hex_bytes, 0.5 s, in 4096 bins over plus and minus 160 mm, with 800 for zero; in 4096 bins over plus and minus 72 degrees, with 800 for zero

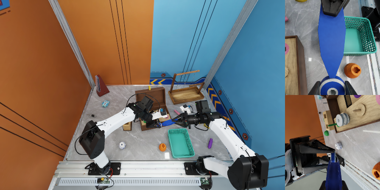R 196 673 355, -88 46 15, 44 88 -17, 19. L 103 707 349, 71 69 -12, 0 -17 -98, 33. Camera 879, -1 76 65, 100 1 0

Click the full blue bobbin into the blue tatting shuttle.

800800800800800800FFF83F808818800800800FFF
